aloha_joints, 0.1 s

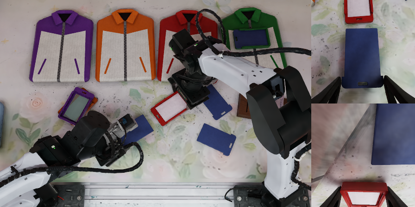R joints 32 119 81 -55 -13 88, 289 -74 18, -16 17 -97, -83 -56 4, 66. L joints -46 60 21 -17 7 9, 159 110 49, 30 -47 -83, -84 -53 0, 66. Camera 1 -2 872, 30 1 -95, 0 -100 -1
[-0.807, 1.048, 0.369, -0.301, 0.120, 0.163, 0.73, 0.566, 2.077, 1.413, -0.952, -0.234, 1.539, 0.72]

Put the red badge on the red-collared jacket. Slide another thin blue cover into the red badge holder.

[-0.811, 1.148, 0.365, -0.193, 0.087, 0.117, 0.61, 0.577, 2.070, 1.390, -0.909, -0.226, 1.541, 0.60]
